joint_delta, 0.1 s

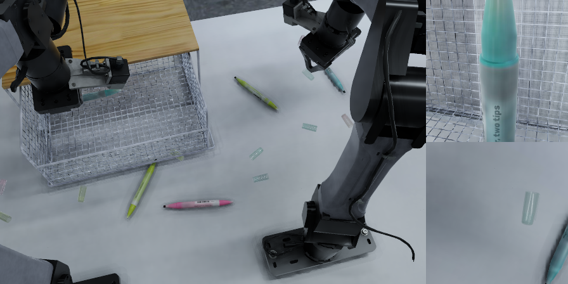R joints -19 98 76 -55 -2 -49, 343 -340 118, 22 -3 -98, 47 -87 13, 43. L joints -17 87 79 -67 -5 72, 309 153 179, 25 3 -97, -97 -1 -25, 12. Camera -124 -4 703, 48 -11 -87, -23 -97 0

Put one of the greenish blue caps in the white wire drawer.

R478580570479463525501 L467453487502487464488
